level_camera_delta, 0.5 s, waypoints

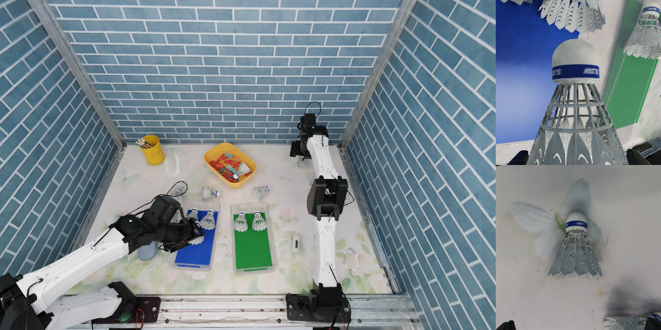R 268 769 700, 17 90 40, 97 -8 -24, 85. L -170 760 313, 52 82 22, 79 -56 25, 61. Camera 881, 1 77 64, 100 -1 0

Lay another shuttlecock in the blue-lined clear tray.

R509572523499503500495 L511572522501500500499
